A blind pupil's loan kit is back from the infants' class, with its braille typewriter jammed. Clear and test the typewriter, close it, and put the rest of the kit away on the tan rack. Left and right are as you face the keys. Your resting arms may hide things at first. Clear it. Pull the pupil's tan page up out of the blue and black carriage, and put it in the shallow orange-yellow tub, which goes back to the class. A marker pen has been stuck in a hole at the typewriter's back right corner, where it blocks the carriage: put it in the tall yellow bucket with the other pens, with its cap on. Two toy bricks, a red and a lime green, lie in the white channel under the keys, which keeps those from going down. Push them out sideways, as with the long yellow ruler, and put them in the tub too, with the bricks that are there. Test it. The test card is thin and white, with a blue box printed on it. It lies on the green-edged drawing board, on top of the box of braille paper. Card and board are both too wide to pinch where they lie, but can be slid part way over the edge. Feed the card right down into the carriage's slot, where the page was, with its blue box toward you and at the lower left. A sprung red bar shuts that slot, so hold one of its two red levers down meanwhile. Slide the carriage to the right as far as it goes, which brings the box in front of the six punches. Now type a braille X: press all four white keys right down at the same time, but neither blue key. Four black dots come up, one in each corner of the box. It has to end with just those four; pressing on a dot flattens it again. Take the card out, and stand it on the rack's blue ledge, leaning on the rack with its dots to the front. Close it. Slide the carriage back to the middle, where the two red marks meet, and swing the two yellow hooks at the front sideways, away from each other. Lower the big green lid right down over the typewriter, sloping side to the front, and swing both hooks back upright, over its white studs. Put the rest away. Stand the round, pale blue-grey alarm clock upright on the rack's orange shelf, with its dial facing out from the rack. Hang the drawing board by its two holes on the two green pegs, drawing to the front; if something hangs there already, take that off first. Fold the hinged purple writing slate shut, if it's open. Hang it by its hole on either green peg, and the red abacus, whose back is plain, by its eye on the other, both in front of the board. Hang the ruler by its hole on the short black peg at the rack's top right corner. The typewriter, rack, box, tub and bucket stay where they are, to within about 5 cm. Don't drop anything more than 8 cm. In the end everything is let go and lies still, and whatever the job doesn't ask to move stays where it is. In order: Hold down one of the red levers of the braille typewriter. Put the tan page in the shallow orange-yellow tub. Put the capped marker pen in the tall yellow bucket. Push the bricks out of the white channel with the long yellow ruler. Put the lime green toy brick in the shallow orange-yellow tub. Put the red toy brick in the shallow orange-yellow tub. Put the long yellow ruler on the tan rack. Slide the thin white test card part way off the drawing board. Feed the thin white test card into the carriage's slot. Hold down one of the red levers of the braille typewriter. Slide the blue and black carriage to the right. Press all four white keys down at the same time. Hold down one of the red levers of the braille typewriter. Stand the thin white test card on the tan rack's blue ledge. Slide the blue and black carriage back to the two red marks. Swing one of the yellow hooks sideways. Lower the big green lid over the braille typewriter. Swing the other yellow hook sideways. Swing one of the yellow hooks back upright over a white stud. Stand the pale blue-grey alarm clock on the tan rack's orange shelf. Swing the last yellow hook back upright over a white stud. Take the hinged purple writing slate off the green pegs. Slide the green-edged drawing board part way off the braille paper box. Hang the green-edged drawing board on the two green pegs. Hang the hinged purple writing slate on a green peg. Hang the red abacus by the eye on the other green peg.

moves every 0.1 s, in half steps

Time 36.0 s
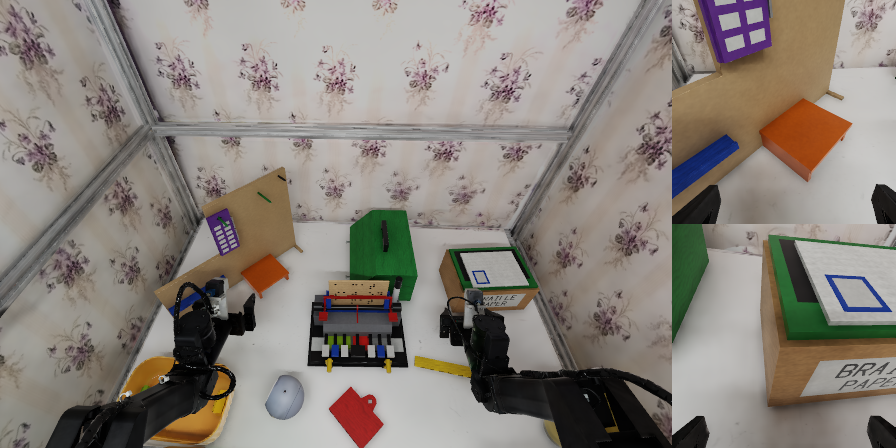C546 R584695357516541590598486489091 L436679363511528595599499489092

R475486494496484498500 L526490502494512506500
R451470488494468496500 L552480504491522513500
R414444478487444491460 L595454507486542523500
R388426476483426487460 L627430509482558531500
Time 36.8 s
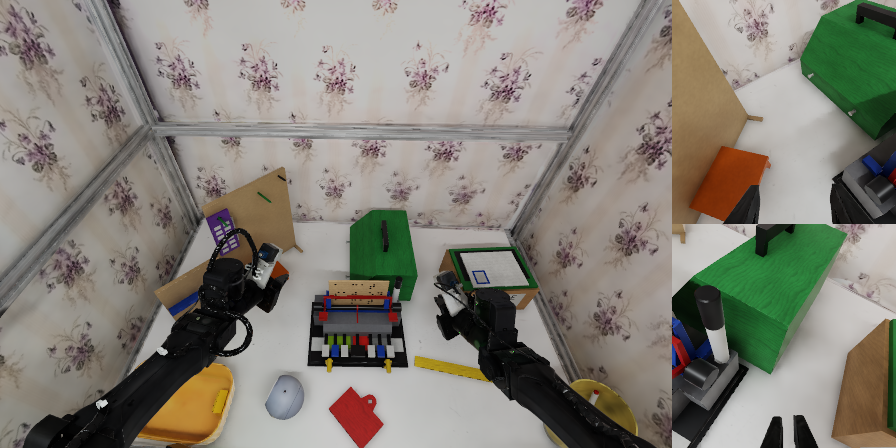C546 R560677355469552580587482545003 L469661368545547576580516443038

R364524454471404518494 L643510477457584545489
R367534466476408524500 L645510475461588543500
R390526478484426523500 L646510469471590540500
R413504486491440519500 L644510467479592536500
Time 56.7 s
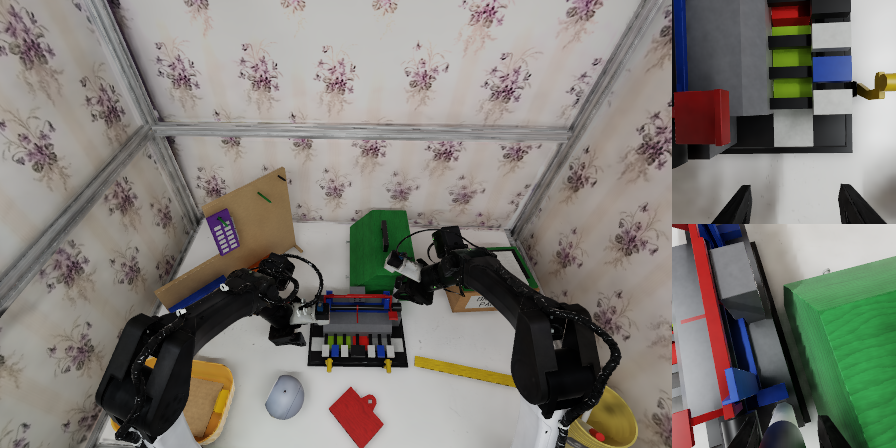C546 R540688368438576520532501595033 L480697343542591500496502400053

hold
hold
hold
R500500500500500500467
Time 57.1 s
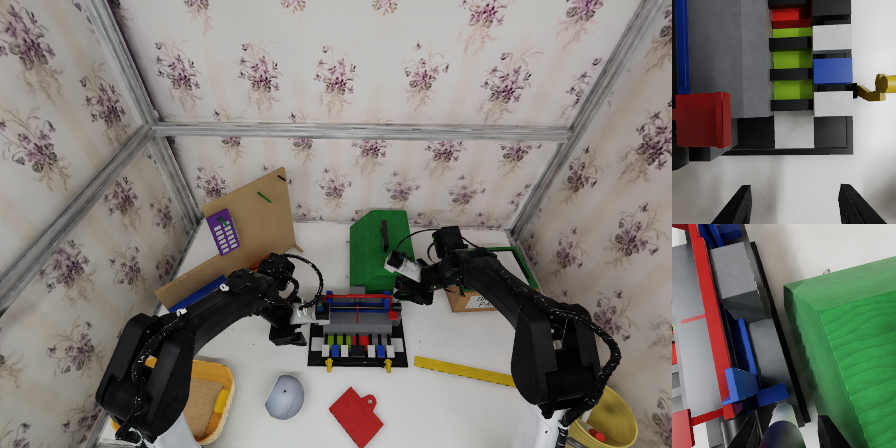C546 R540688368438576520532501595024 L480697343542591500496502400053

R498500500500500500467
R500476500502500500484
R500454502502500500484
R500424502502500500484
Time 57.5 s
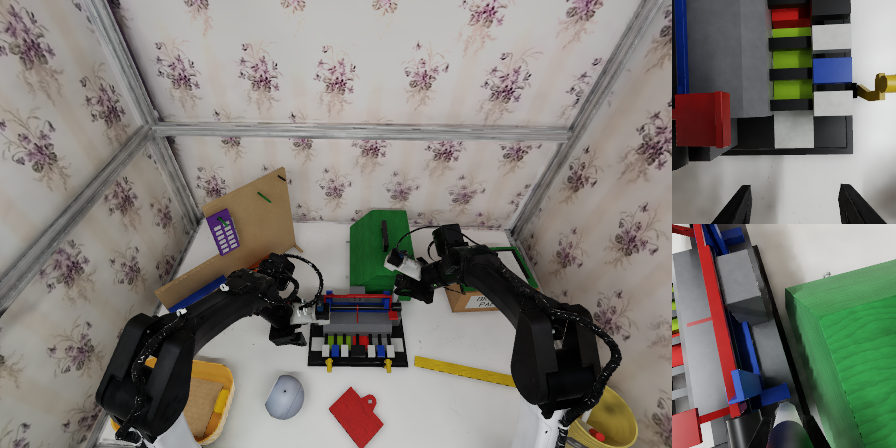C546 R540685368438576519532502595016 L480697343542591500496502400053

R500404500
R502396498
R502394496
R503416488
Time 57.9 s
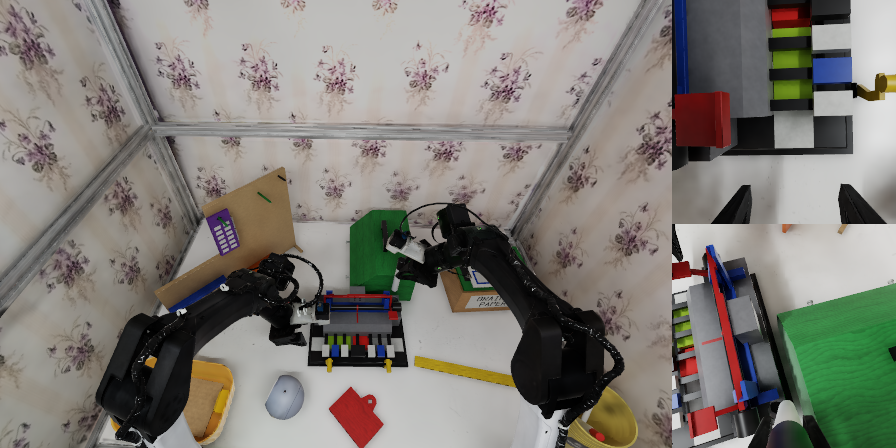C546 R540672371437575521532499595016 L480697343542591500496502400053

R503440480
R529462462492516495490
R552472446487532489490
R593468423485558485490
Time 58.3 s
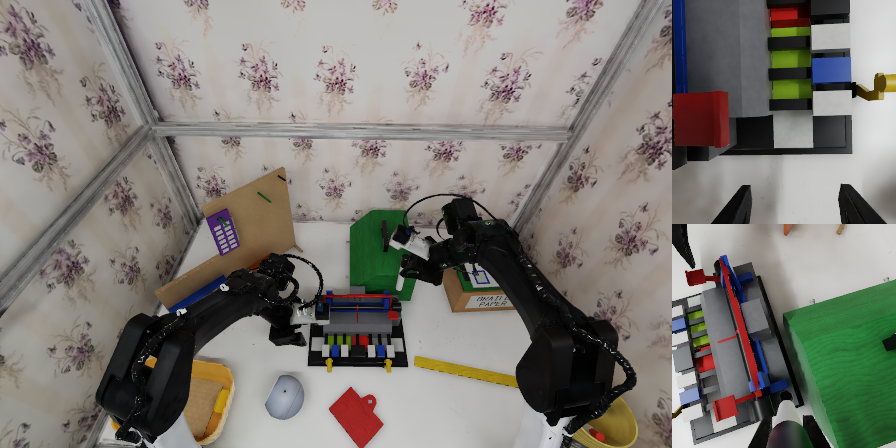C546 R542665366440577522537502593016 L480697343542591500496501400053

R626458410483580481490
R650456409481596483490
R654460412481604487490
R650474409478606496490
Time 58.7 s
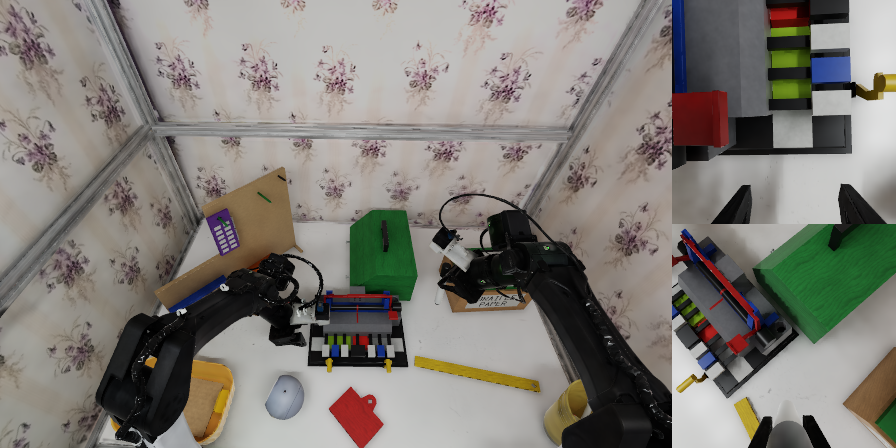C546 R563656351459582540573503568016 L480697343542591499496501400053

R647484405474606500490
R645482399474606504490
R643480395478606504490
R638484385482606499490
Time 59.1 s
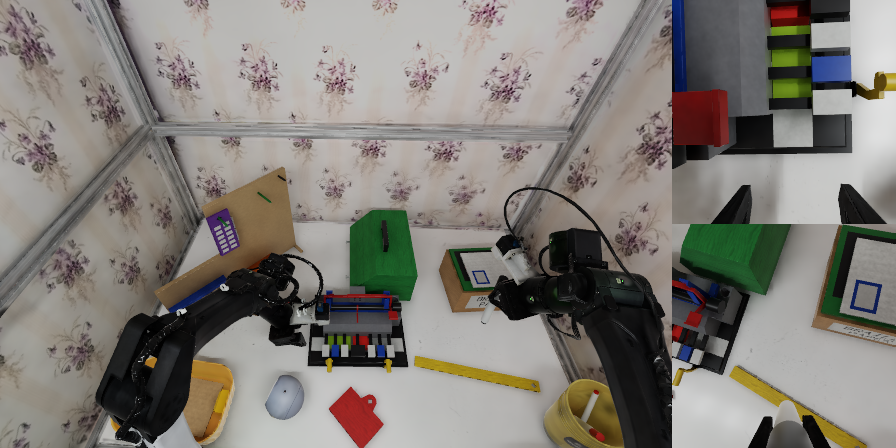C546 R585650337481585549597509522015 L480697343542591500496501400053

R635488378486604495490
R635496376489604491490
R637500375493604486490
R637508375497602486490
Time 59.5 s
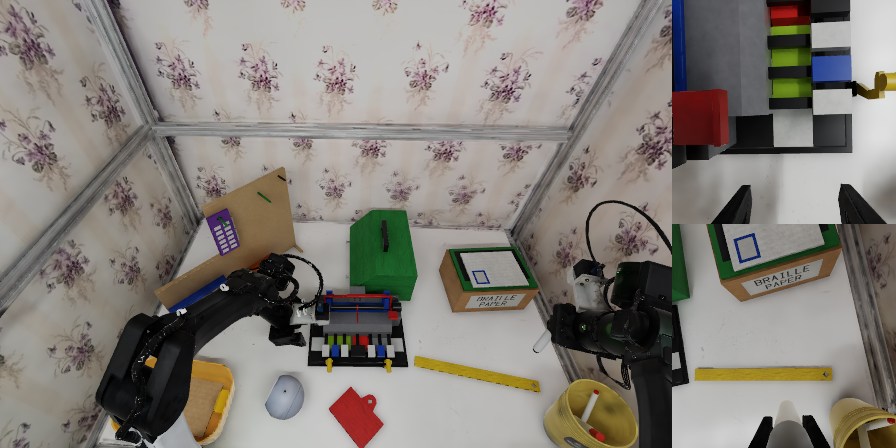C546 R605646319511586549595506470015 L480697343542591500496501400053

R639508377501602484490
R626510388505592486490
R613506401507584483490
R587502429509562485490
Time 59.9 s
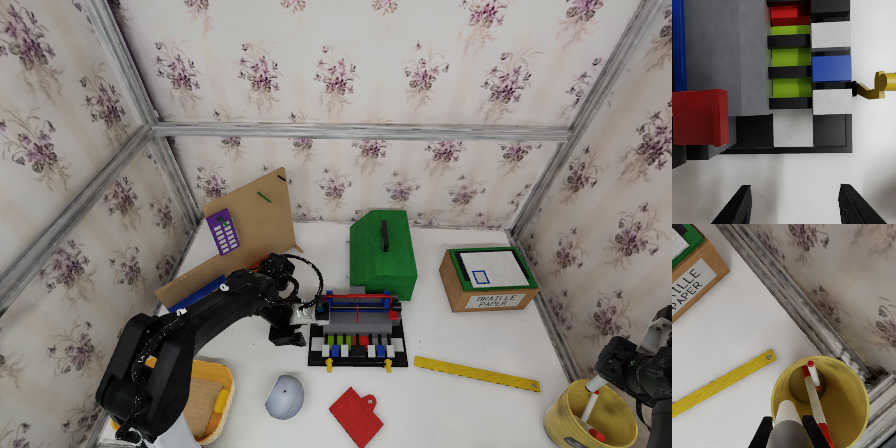C546 R622648301535585539571502430015 L480697343542591500496501400053

R569498453509548485490
R546496476507528487490
R531496490505518488490
R524496496503510490490
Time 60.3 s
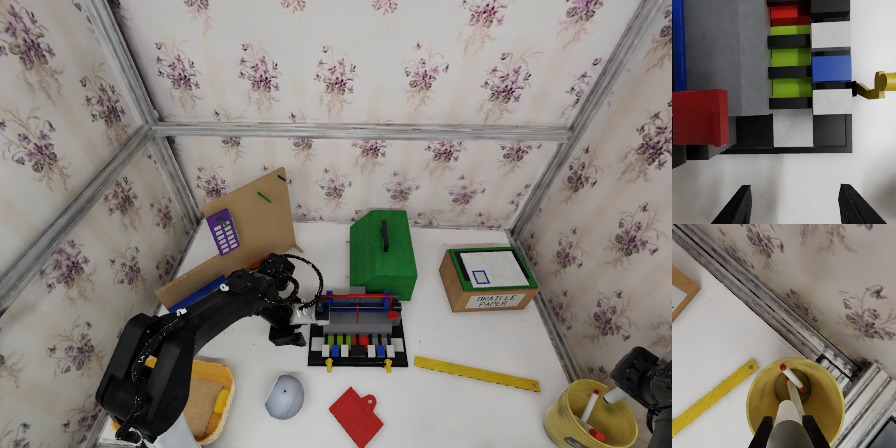C546 R627648297541584536562503422015 L480697343542591500496501400053

R520496497503510490490
R520496497503508490490
R520496497501508490490
R516496497501508492490
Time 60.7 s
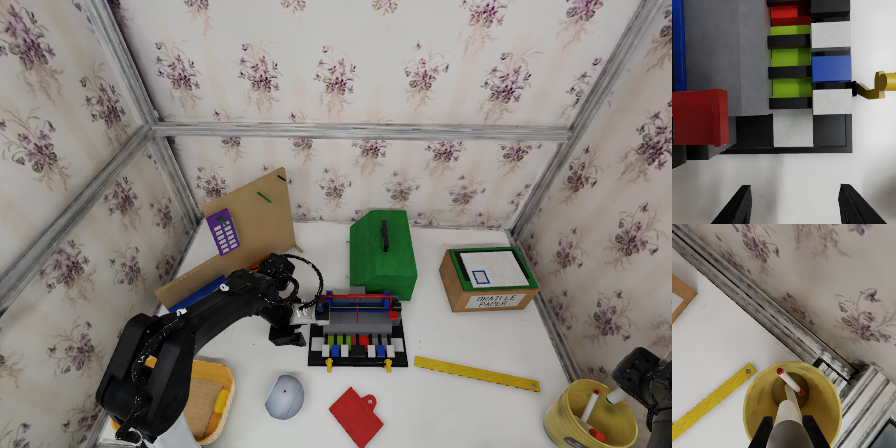C546 R628648296544582535560502420015 L480697343542591500496501400053

R512496499502506494490
R506498500
hold
hold
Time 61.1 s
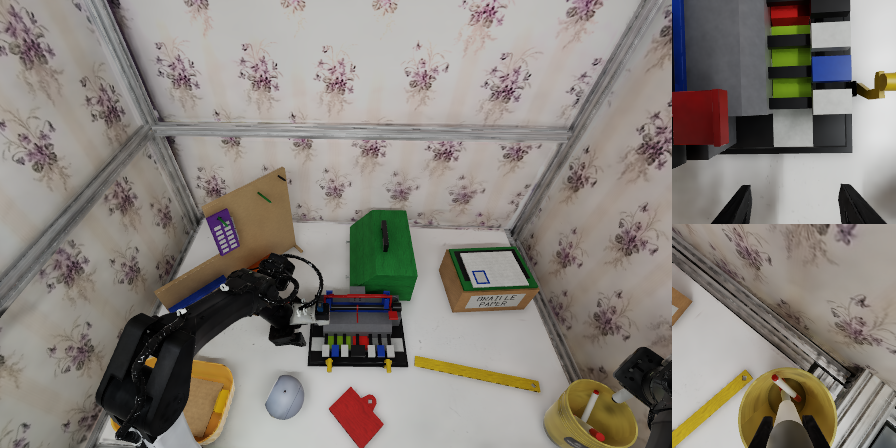C546 R630648296547581535558501419015 L480697343542591500496501400053

hold
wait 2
R492522505489504517490
R484542507480510530490
R480562507473512540490
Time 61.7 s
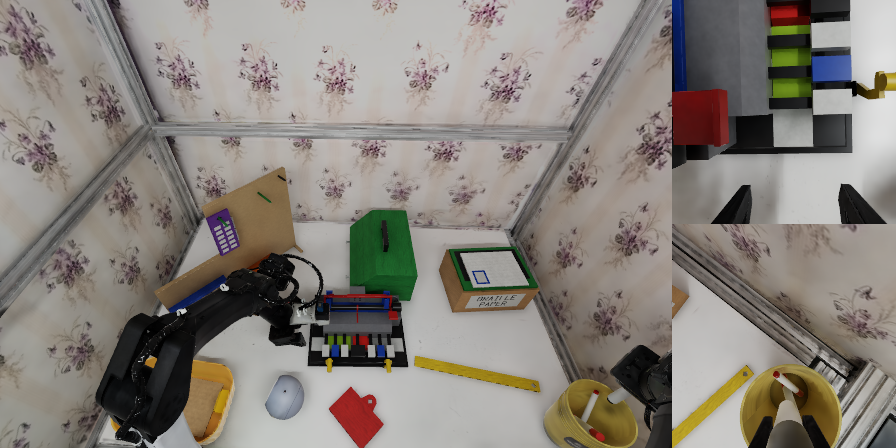C546 R630649297545584532557501418015 L480697343542591500496501400053

R478568506471514542490
R480564495478514532490
R479552492485510519490
R483552487491506511490
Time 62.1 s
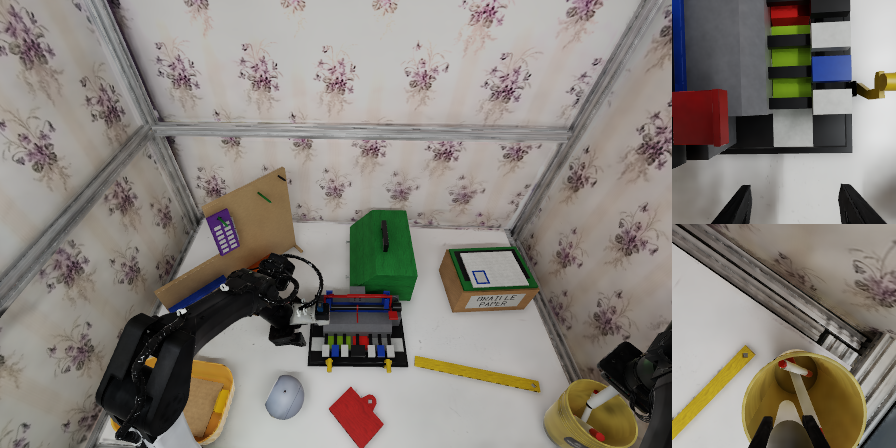C546 R628661299530594519551501414015 L480697343542591500496501400053

R487558491492502507490
R494554494
R498548500
R500546502
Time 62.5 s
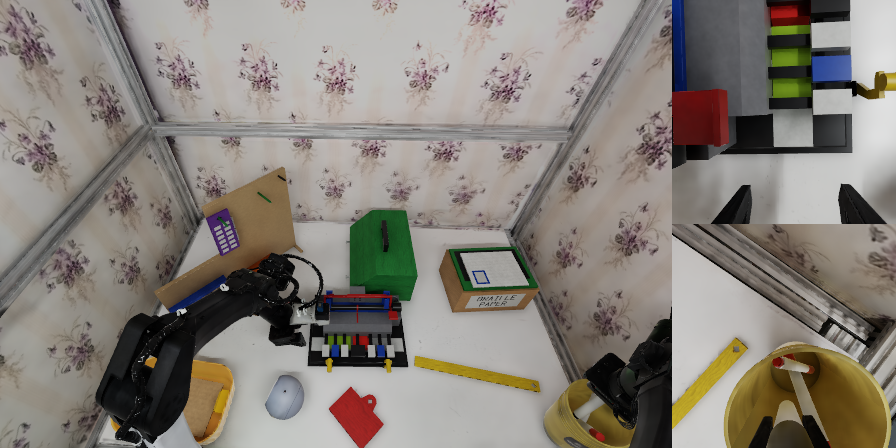C546 R626670297527595516550500414015 L480697343542591500496501400053

R500546502
R500548502
R502548502
R502542504
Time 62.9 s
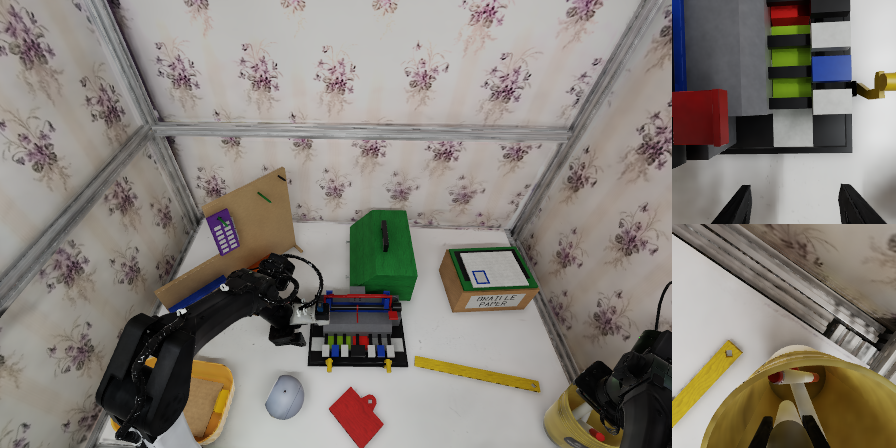C546 R626679297527595516550500414015 L480697343542591500496501400053

R502538504
R502522504
R500510502
hold
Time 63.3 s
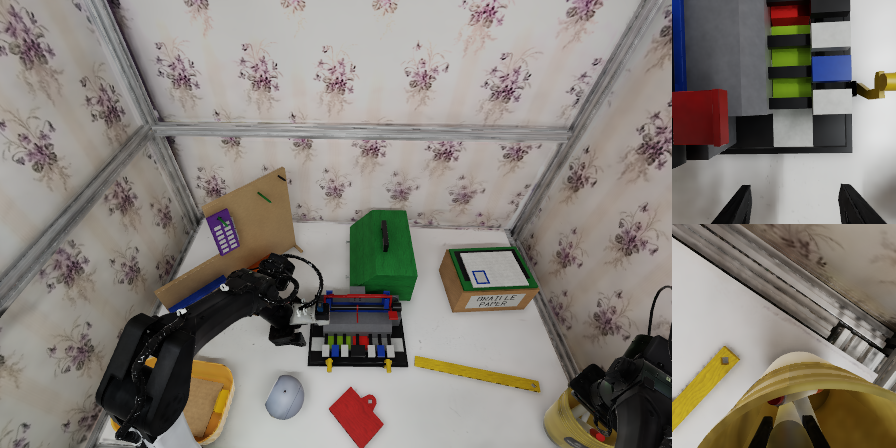C546 R627683298528594517550500414015 L480697343542591500496501400053

hold
R496500496
R494502494
R494502494
R494502494
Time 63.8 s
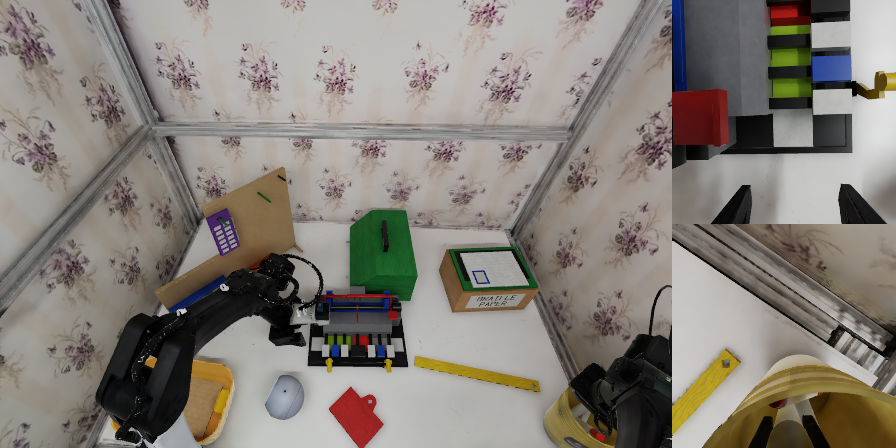C546 R627683298529594518550501414015 L480697343542591500496501400053

R494502494
R494504494
R494504496
R496502498
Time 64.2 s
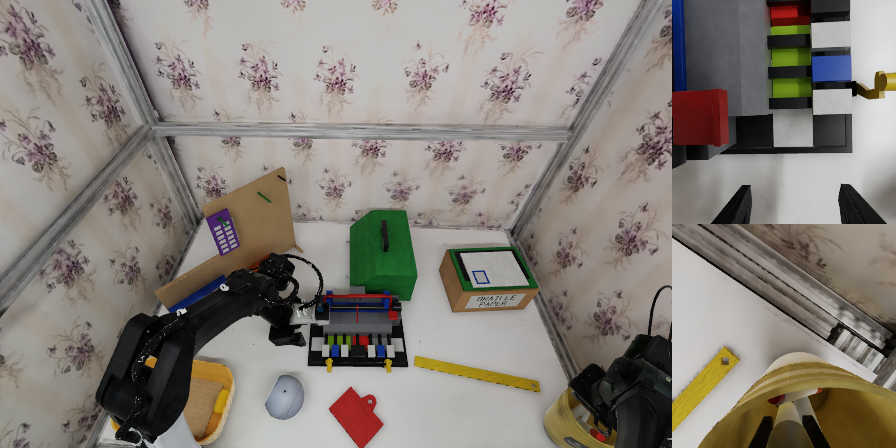C546 R627683298529594517551500414015 L480697343542591500496501400053

hold
hold
hold
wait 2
R500504500500500500514
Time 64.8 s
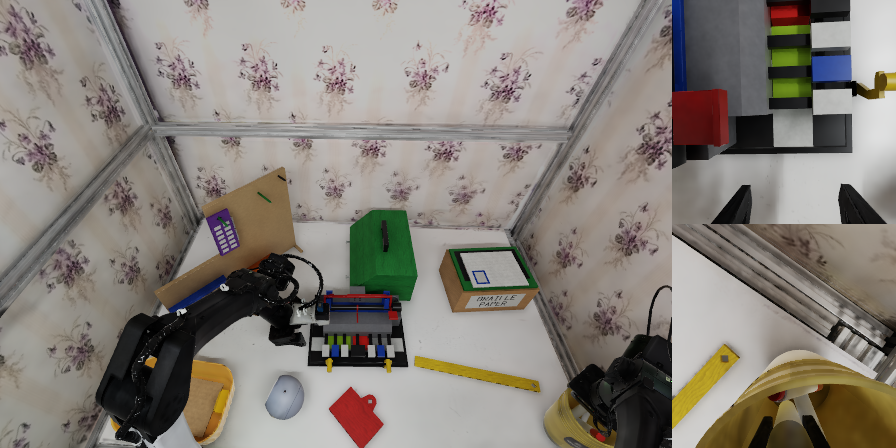C546 R626683298528595517551500414016 L480697343542591500496501400053

R498506498500500500513
R498506498500500502511
hold
R502472502
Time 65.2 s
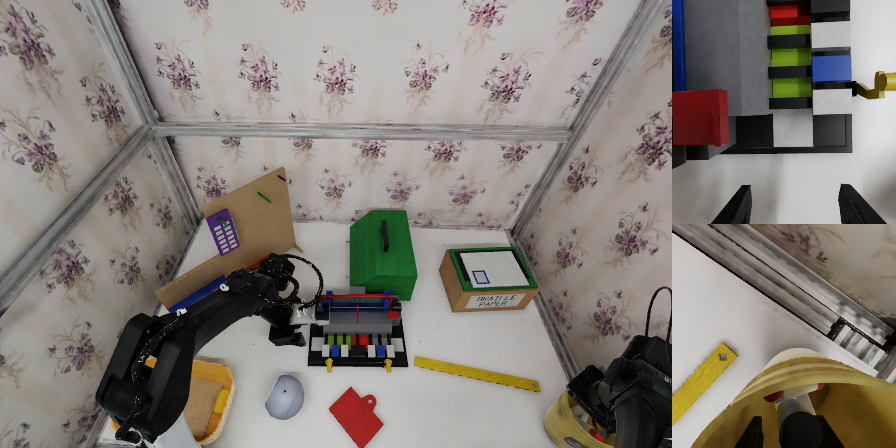C546 R626684297527595516551500414027 L480697343542591500496501400053

R502446502
R502412504
R504394504
R496396504498500504520
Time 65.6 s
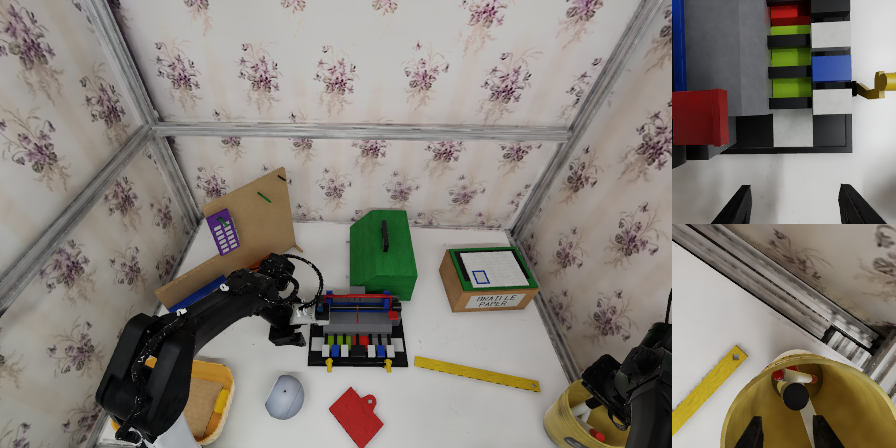C546 R628670299530594518551501414032 L480697343542591500496501400053

R488406507497502510520
R470444550494508531511
R455476594495514546500
R431516621496524552500
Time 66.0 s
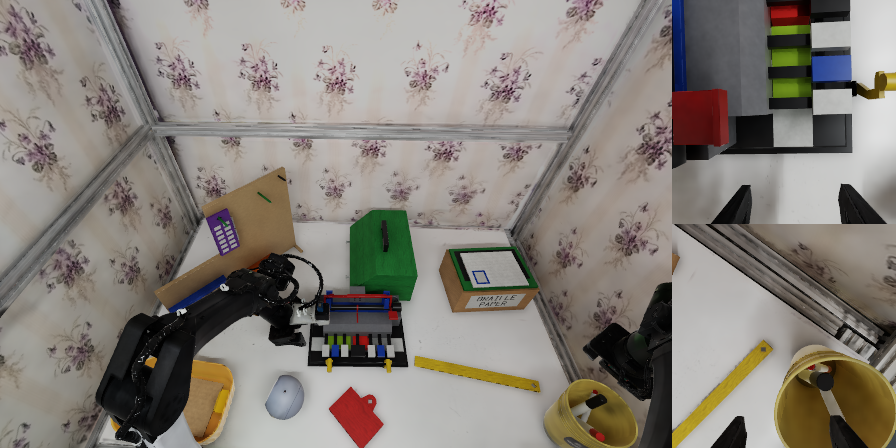C546 R625660310520597516551504414047 L480697343542591500496501400053

R415536627500534548500
R409568601500548530500
R420590584501556514500
R448626550498568506500
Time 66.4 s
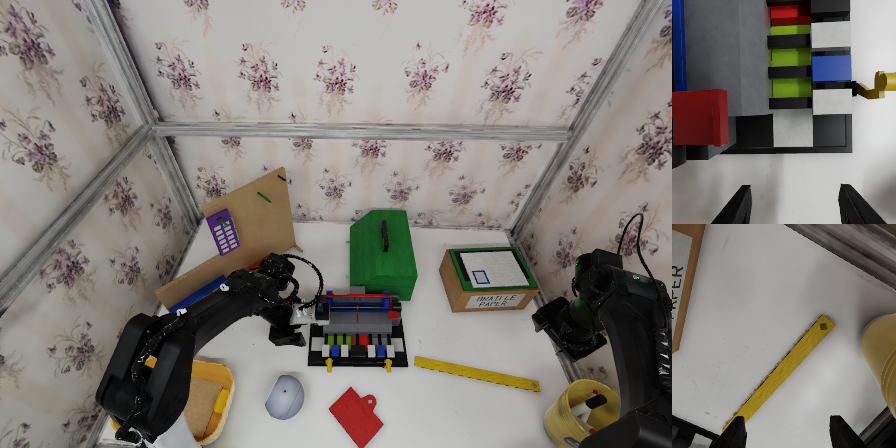C546 R611669324507599511541508409047 L480697343542591500496501400053

R478650526492574505500
R506644504493576509500
R522626494493572513500
R524588494499558510500
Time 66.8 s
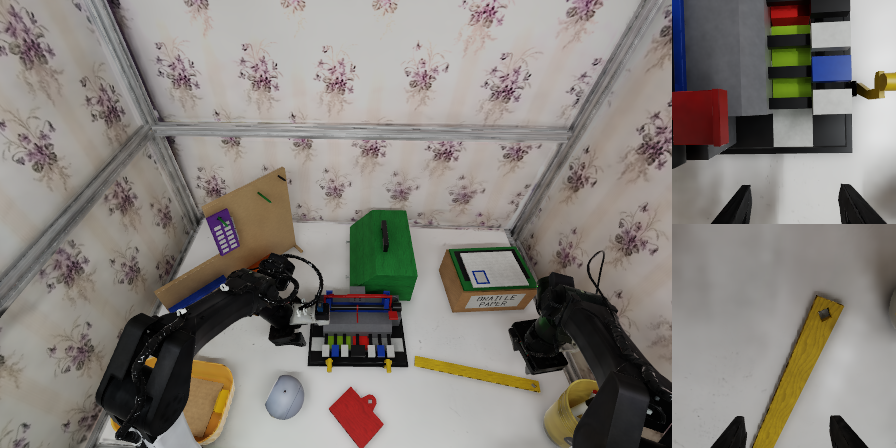C546 R607694323504600499508498400047 L480697343542591500496501400053

R522564496501546512500
R508536503503528510500
R502520506503518508500
R498512502502510506500
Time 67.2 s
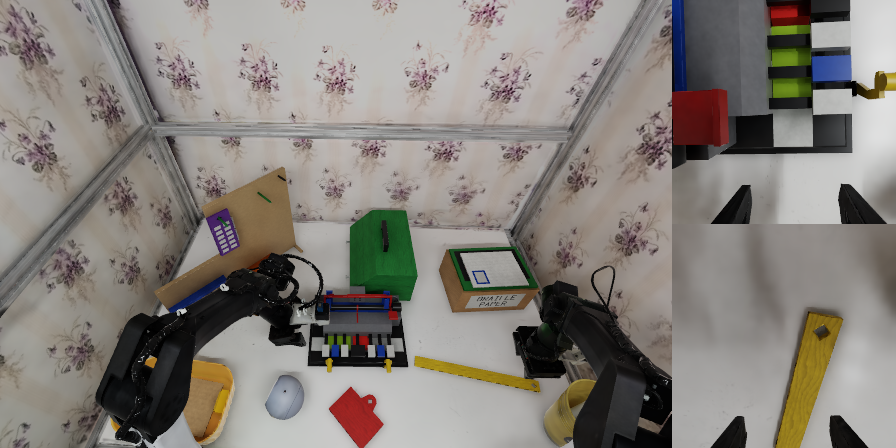C546 R610699323502600500495500400047 L480697343542591500496501400053

R496510498500508506500
R496510496498508506500
R496508496498506506500
R498508496498506506500
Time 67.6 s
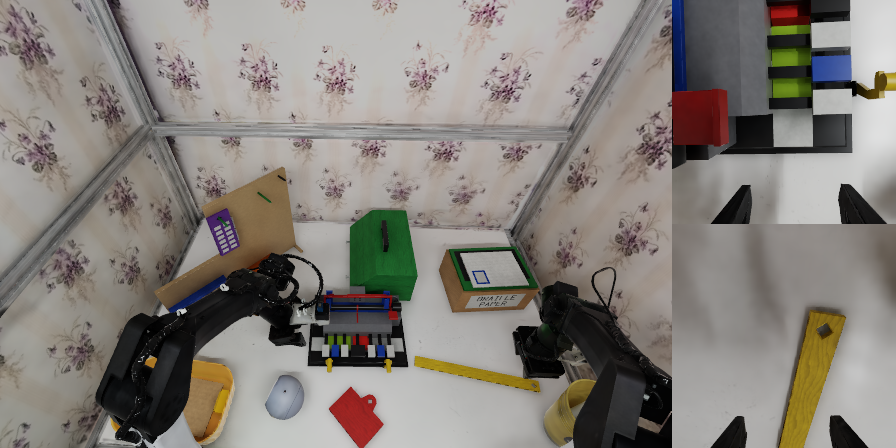C546 R610700324501600500493500400047 L480697343542591500496501400053

R498506496
R498504496
R498502498
hold
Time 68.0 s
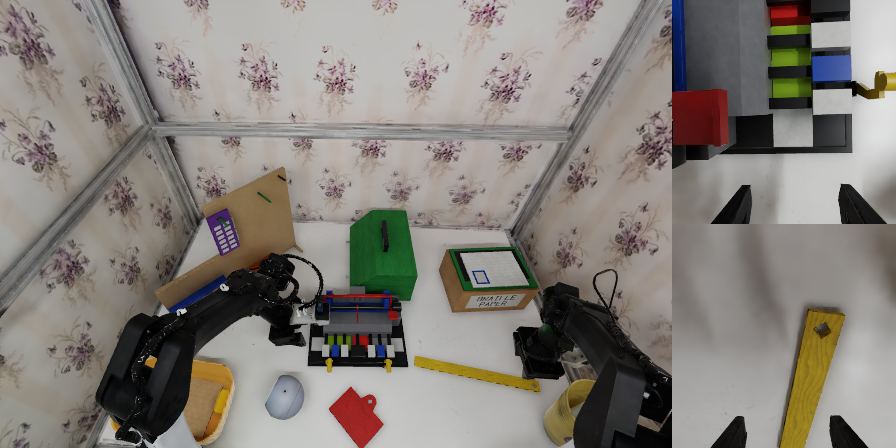C546 R609700323499600500491500400047 L480697343542591500496501400053

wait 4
R501522486498504498500
R502544474500510498500
R504558468500516498500
R508556477504518498500
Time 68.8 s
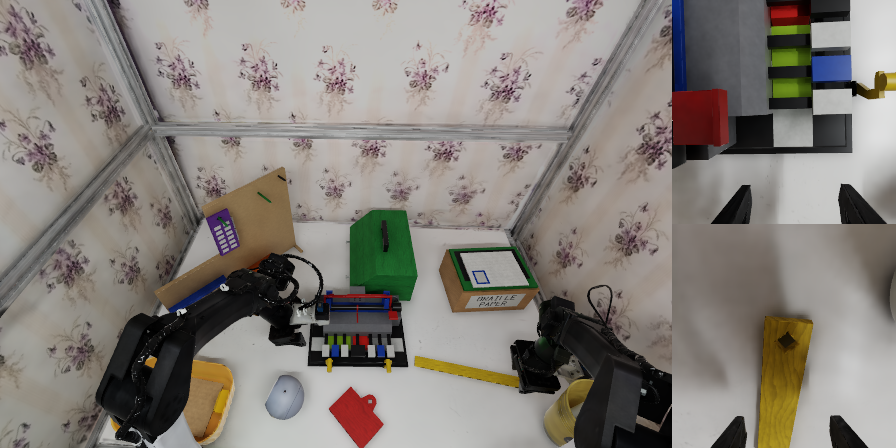C546 R608708317497600495486495401047 L480697343542591500496501400053

R514540501510512493500
R513532513510506493500
R511520517510502493500
R511516515508502495500
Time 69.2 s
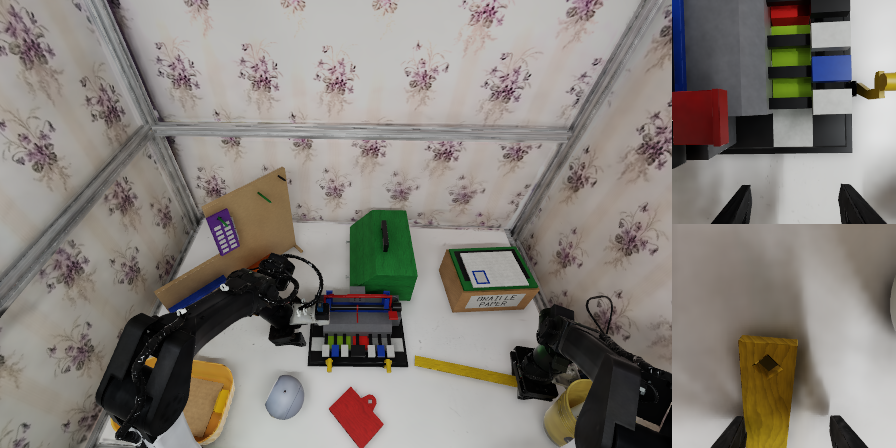C546 R608711316497600496483496402047 L480697343542591500496501400053

R511516515508502495500
R509516515508502495500
R511516515508502495500
R511514515508502495500
R511514515508502495500
R511514515508502493500
R511502515506502494500
R511488515506502494500
R511478515508502493500
R511468515508500493500
R511468515506500494500
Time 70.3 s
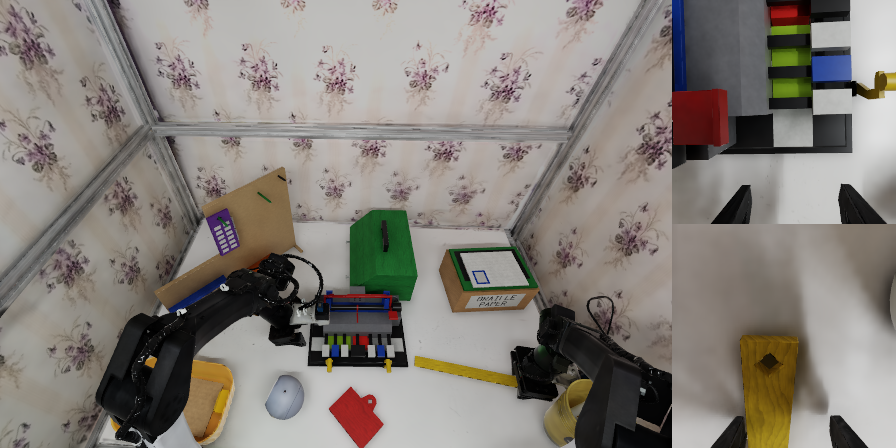C546 R608711316497600497482496402047 L480697343542591500496501400053

R511470517508500493500
R511474515508500493500
R509478511506500494500
R509478511506500494500
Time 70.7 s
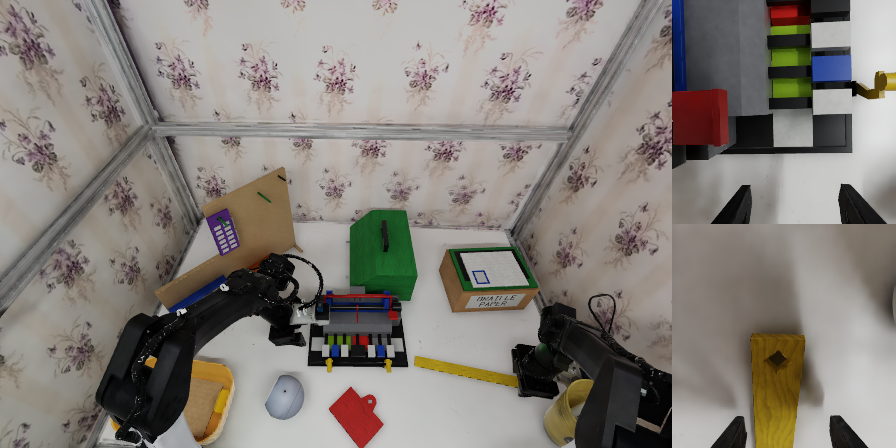C546 R609710317497600498482497402047 L480697343542591500496501400053

R509478511506500496500
R507480510506500496500
R507488508
R502496502
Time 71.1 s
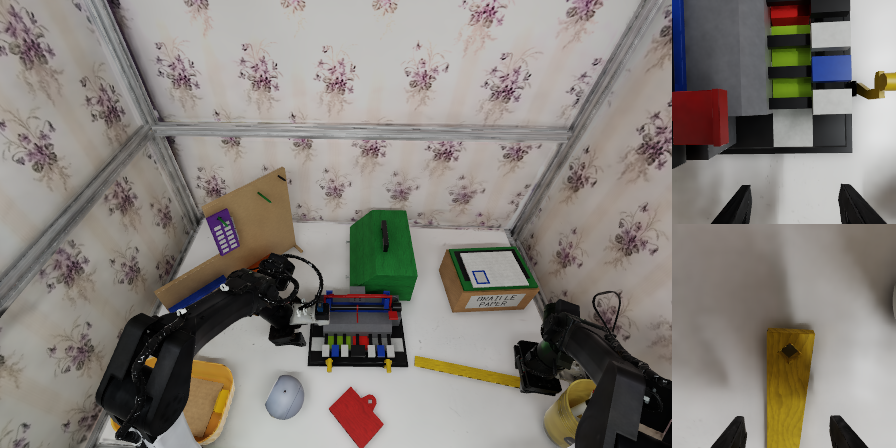C546 R610707318499600501482500402047 L480697343542591500496501400053

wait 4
R502508500
R500514500
R500520500
R498526498
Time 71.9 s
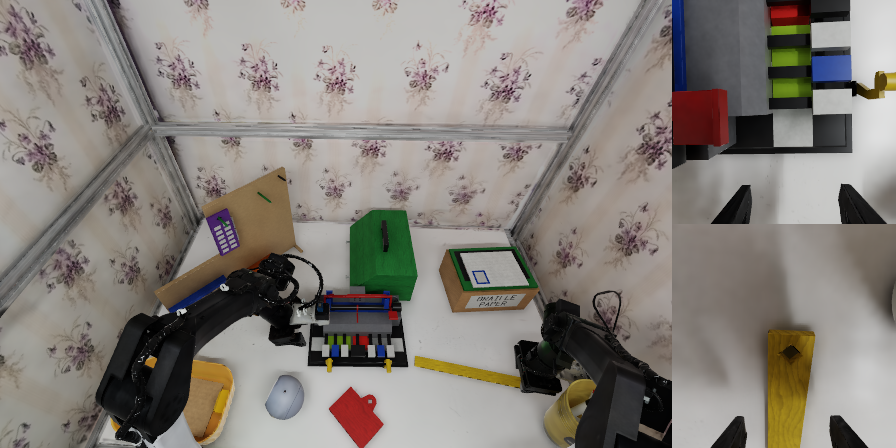C546 R610707318500600501482501402047 L480697343542591500496501400053

R498526496
R495532492
R493534490
R493532490
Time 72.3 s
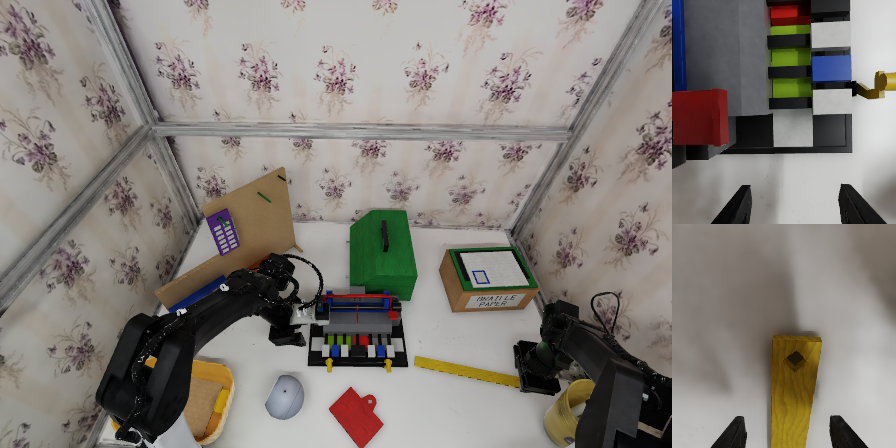C546 R610709319500600502482502402047 L480697343542591500496501400053

R495532490
R495532492
R495530490
R493526490
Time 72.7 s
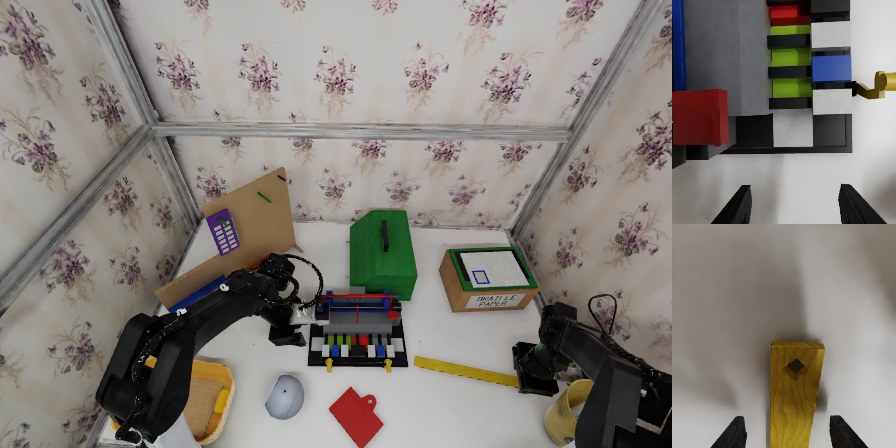C546 R610711319500600502482502402047 L480697343542591500496501400053

R493522490
R493522490
R495522488
R495522488494500502500
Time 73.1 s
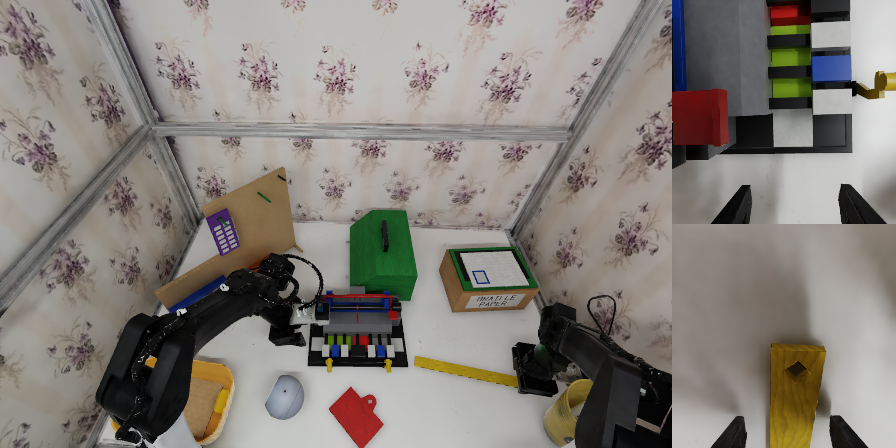C546 R610712319500600501482501402047 L480697343542591500496501400053

R493518490
R496508496
hold
hold
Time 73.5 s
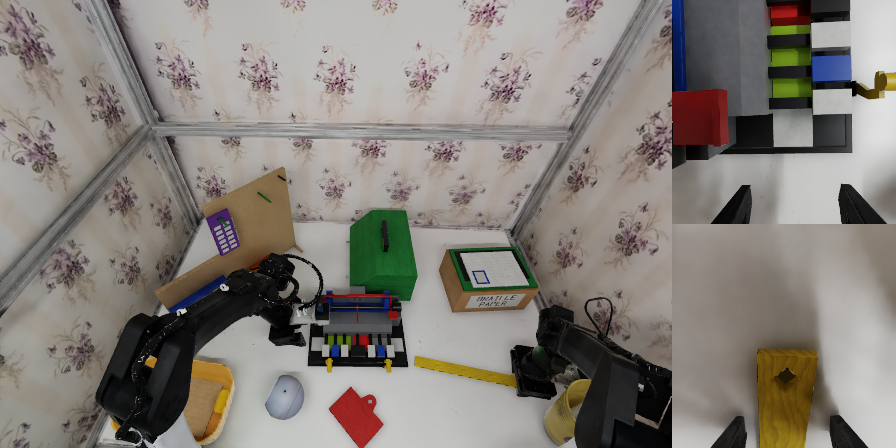C546 R610713318499600500482499402047 L480697343542591500496501400053

R500502498500500500460
R502502498500500500460
R500476502498500500472
R499450510498500500474
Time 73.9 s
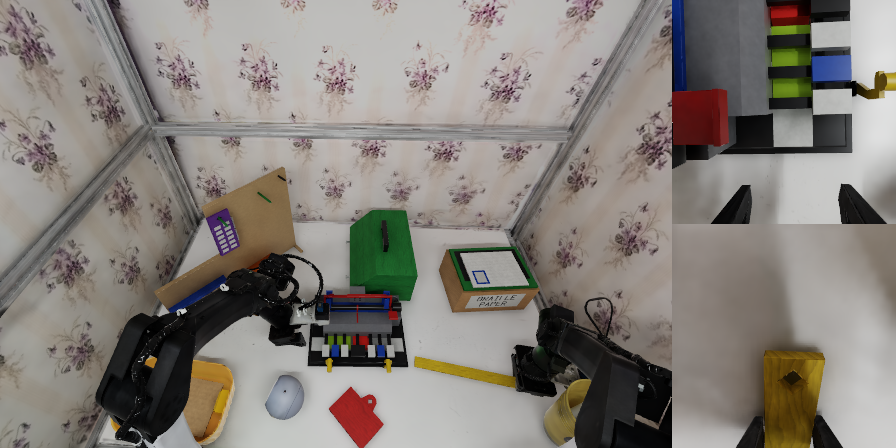C546 R610713318499600499481499402026 L480697343542591500496501400053

R489438545500490502474
R478432578504482502474
R459452599502476502490
R449476602498478500490
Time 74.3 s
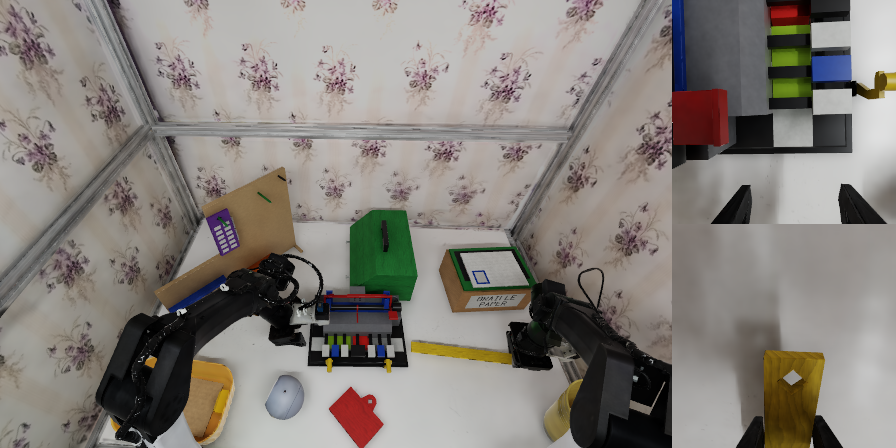C546 R608705329501600503489503401026 L480697343542591500496501400053

R456490578494486500490
R468492557496492498490
R486488529
R497488512
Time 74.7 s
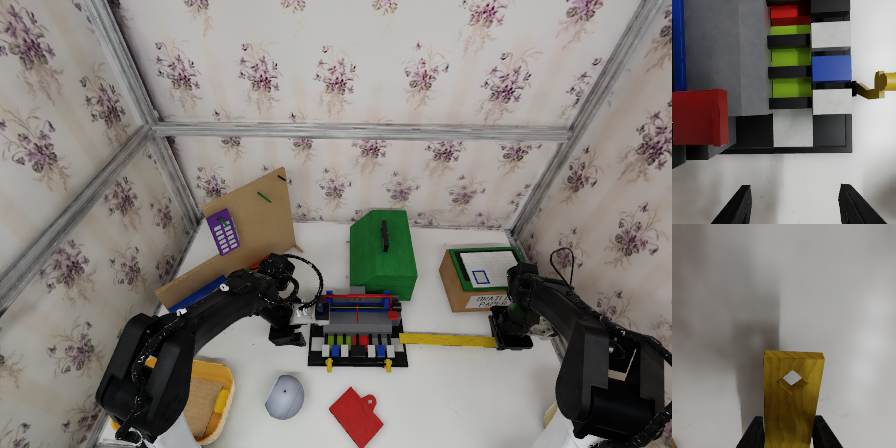C546 R602705340501600501497501400026 L480697343542591500496501400053

R498488504
R498488504
R498488506
R498488506
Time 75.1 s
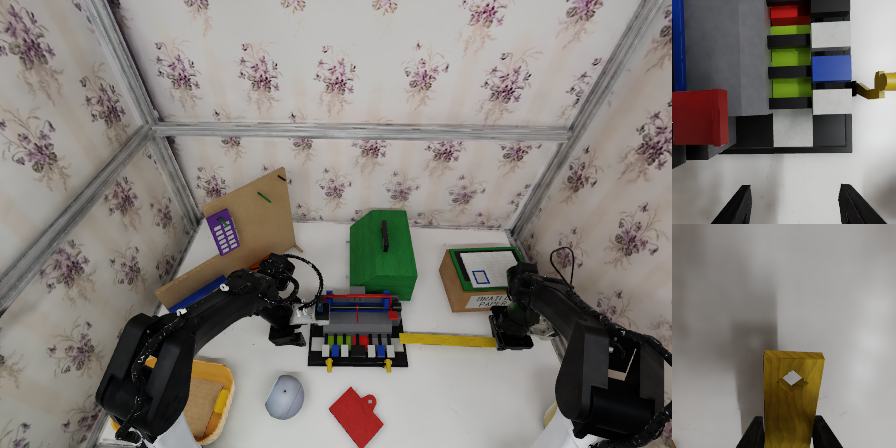C546 R602705340501600500496500400026 L480697343542591500496501400053

R498490506
R498494502
hold
hold
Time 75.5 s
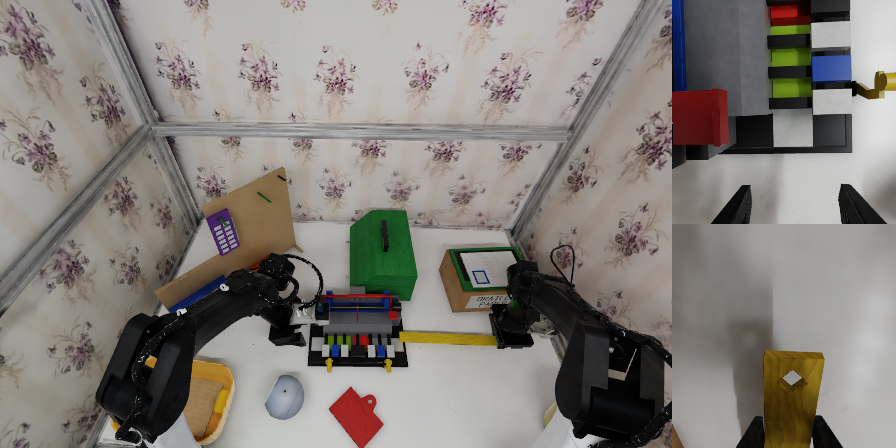C546 R602704340501600500496500400026 L480697343542591500496501400053

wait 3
R496510502502498498490
R494516502
R492522501502496498490
R494526496
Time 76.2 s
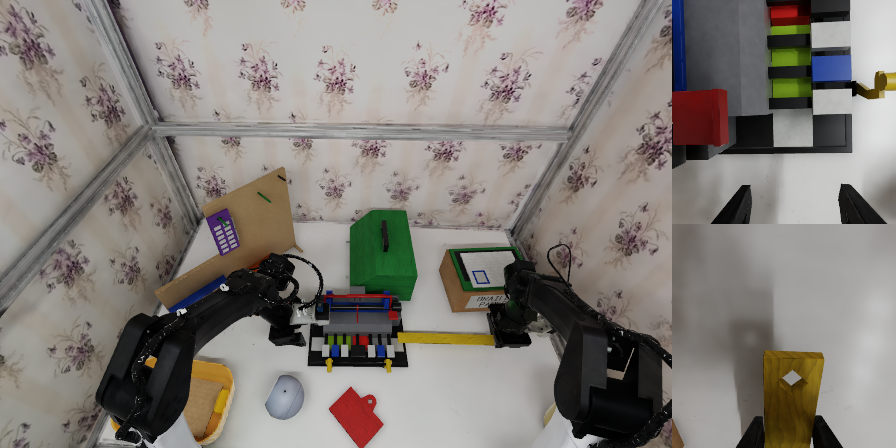C546 R601704341502600501498501400026 L480697343542591500496501400053

R495530492
R496530494500496498490
R496530494
R496528496
